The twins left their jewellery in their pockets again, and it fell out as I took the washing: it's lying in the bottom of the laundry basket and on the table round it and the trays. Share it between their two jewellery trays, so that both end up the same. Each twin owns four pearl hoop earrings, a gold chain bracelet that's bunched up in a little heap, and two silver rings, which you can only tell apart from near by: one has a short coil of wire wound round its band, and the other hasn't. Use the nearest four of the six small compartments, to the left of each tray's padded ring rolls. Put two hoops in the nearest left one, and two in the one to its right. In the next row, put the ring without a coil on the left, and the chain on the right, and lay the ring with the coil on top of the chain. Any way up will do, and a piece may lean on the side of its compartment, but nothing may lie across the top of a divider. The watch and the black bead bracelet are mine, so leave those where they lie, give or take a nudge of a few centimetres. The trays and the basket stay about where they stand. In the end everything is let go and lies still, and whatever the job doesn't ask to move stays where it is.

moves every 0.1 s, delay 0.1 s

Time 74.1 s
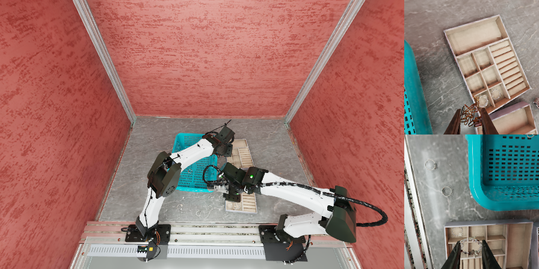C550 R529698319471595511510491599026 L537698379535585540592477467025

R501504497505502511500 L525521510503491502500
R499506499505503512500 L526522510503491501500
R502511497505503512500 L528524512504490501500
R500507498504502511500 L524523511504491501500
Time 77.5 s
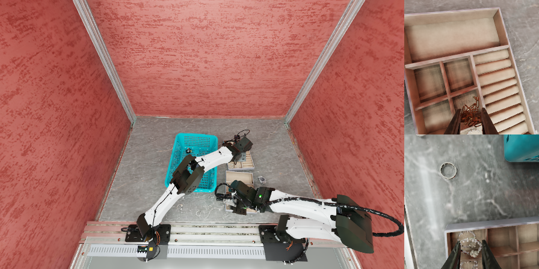C550 R536717314463592516514488598026 L556715382528584546596479481025

R504510498497500496505 L499509498498500501505
R503508498498500497500 L500508499
R503507498498499497495 L500509499499501501495
R499491501502500504500 L501485500501501498500
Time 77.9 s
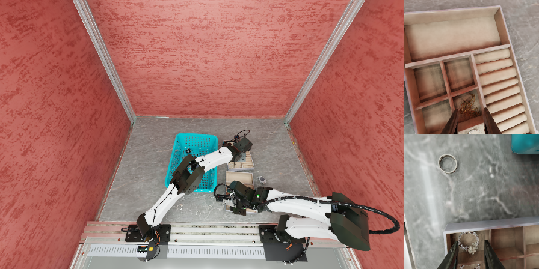C550 R536720313466593515514490599032 L556716382528584546596479481030

R494475505506500510500 L503461501504501494500
R490472504504500510500 L496448501503504496500
R487475503501500507500 L489436500502508497500
R490486501 L488437499501509498500
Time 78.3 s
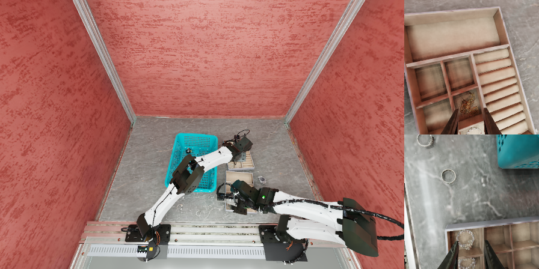C550 R535714314458589519515486598031 L555713381528585546596479480030

R487488500497500502500 L481437498501511500500
R486490498497500503500 L474441497499513503500
R486491498497500503500 L471449494498513505500
R485492498497500504506 L467450492497515506515
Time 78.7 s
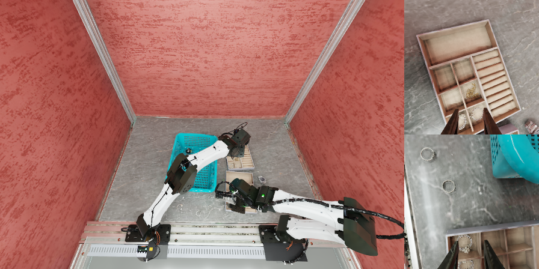C550 R532711315456588519516487598031 L551701381530586542594481472030

R484492498497501504506 L463451489497516507515
R483493499497501505500 L462452487497516507508
R481493499497501505500 L459454487496517507500
R479493500497501506500 L456458487496518508500
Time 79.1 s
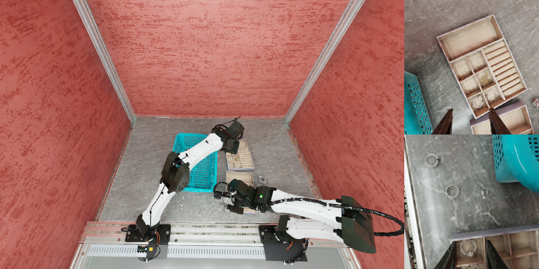C550 R530711314455588518517489598036 L541692380527590535591487462044

R478493499497501506500 L457463487496518508500
R478495499497501507500 L453473486495518509500
R479497498497501507500 L452479485494519509500
R480498498497501506500 L453483486494518509500
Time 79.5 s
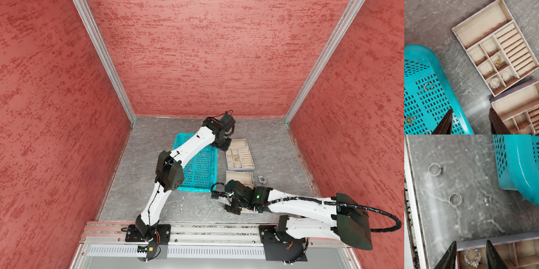C550 R526711313453587516519492598036 L528687379523594526586493449044

R482501497497501505500 L453492486493518509500
R483504497497501504500 L453500485492518510500
R484505497497501504500 L454504485491518510500
R484505497497501505500 L456506489493518510500
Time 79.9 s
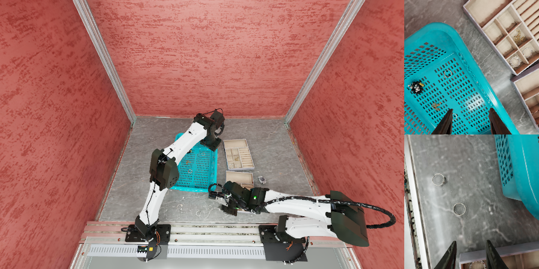C550 R522712312450585515521494598036 L514689378515598517579499438044

R485505497497501505500 L457507492495518509500
R485506497497501505500 L457509494496517510500
R488505497497500503500 L470500495498513506500
R488505497497500503500 L473502497498513506500
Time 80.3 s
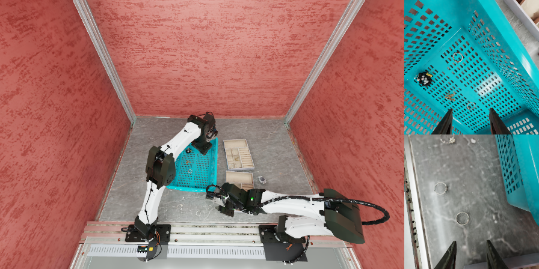C550 R519713312447584515522496597036 L501696377505600507569501428044

R488505497497500503500 L473507497497514506500
R486506497497500504500 L467516496495515508500
R489505497497500503500 L473510498496511506500
R489506497497500503500 L476514499496510506500
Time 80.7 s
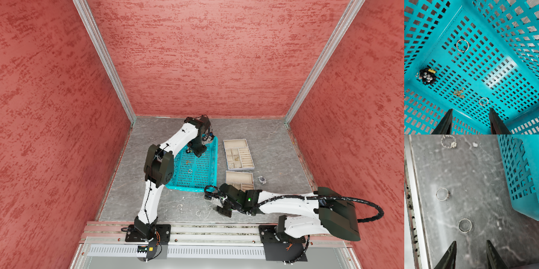C550 R516715311446583514523498597036 L493702377498600502560503420044

R490506497498500503500 L479520499495511506500
R490508496498500503500 L477528496493511507500
R491508497498500502500 L477530497492510507500
R493505498 L483522498494507505500
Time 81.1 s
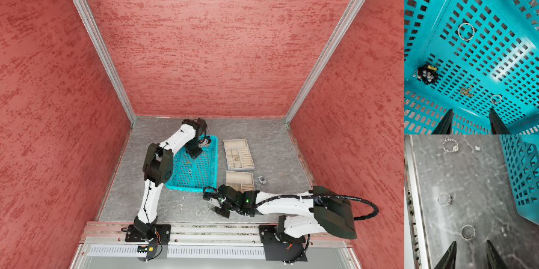C550 R514716311444582514524500597037 L487708377492600499553503415044

R493505499 L486518498495506504500
R493506499499500502500 L488514497496506503500
R494507499 L488515496495505503500
R495508499 L487515496495504503500
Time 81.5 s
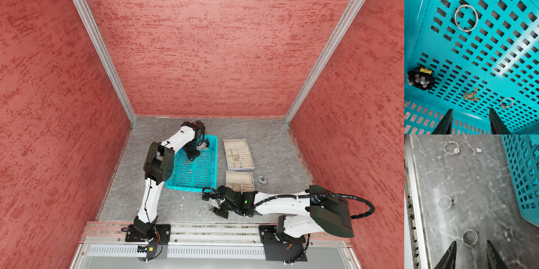C550 R512717310443581514524501597037 L484713377488599497548503412044

R495506500 L488514496495503503500
R495506500 L489512495495503503500
R496505500 L491509495496503502500
R497507499 L493509494496502501500
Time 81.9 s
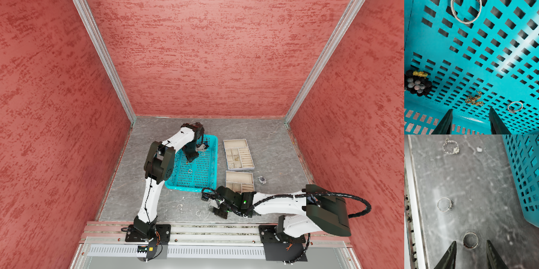C550 R511718311442581514525501597037 L482717377486599496545503411044

R497509500 L495510494496501501500
R498511500 L496510495496500501500
R498509500 L496508495496500500500
R498506500 L496506494496500501500
